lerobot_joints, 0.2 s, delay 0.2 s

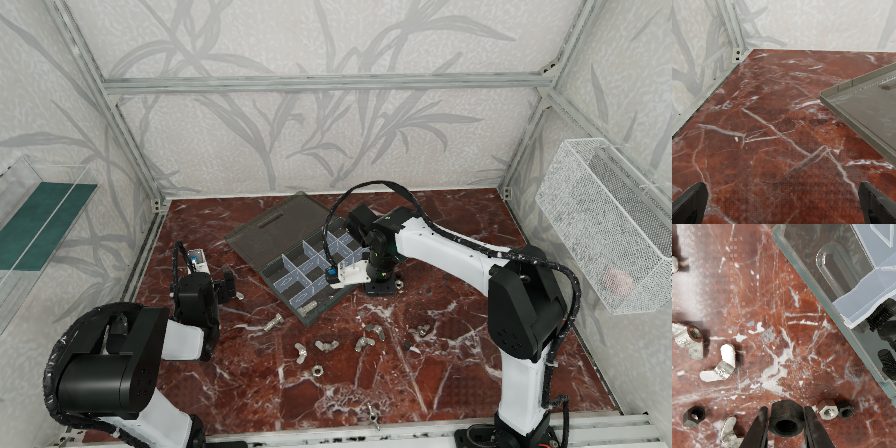R joints 37 111 92 -64 0 -53, 314 -67 94, 8 7 -99, 100 1 9, 21. L joints -3 92 21 50 -18 -2, 384 342 81, 90 27 -35, 27 -96 -7, 93. Camera -120 36 816, 67 -3 -74, -5 -100 0
{"right_j1.pos": 37.3, "right_j2.pos": 111.4, "right_j3.pos": 91.8, "right_j4.pos": -64.0, "right_j5.pos": 0.2, "right_j6.pos": -53.2, "right_grip.pos": 23, "left_j1.pos": -2.8, "left_j2.pos": 91.8, "left_j3.pos": 20.8, "left_j4.pos": 49.9, "left_j5.pos": -18.3, "left_j6.pos": -2.2, "left_grip.pos": 100}

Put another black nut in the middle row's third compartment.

{"right_j1.pos": 35.7, "right_j2.pos": 119.6, "right_j3.pos": 106.0, "right_j4.pos": -65.1, "right_j5.pos": -0.8, "right_j6.pos": -34.8, "right_grip.pos": 0, "left_j1.pos": -2.8, "left_j2.pos": 91.8, "left_j3.pos": 20.8, "left_j4.pos": 49.9, "left_j5.pos": -18.3, "left_j6.pos": -2.2, "left_grip.pos": 100}
